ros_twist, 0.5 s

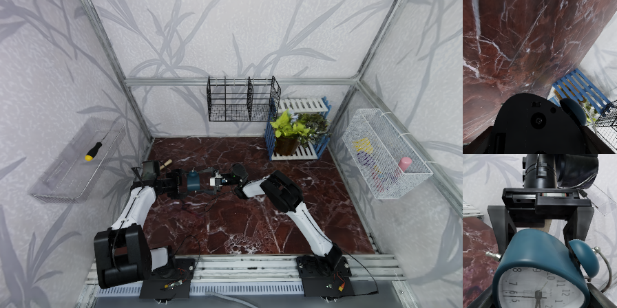R 320 200 144, -17 97 15, 80 5 60, 79. L 311 249 151, 51 -57 -64, 81 7 58, 80. Camera -140 54 874, 65 0 -76, -1 -100 -1

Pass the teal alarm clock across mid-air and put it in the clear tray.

right_twist: {linear: {x: 0.004, y: -0.018, z: 0.000}, angular: {x: 0.02, y: 0.00, z: 0.00}}
right_gripper: {position: 0.092}
left_twist: {linear: {x: -0.005, y: 0.002, z: -0.005}, angular: {x: 0.01, y: 0.03, z: 0.01}}
left_gripper: {position: 0.038}
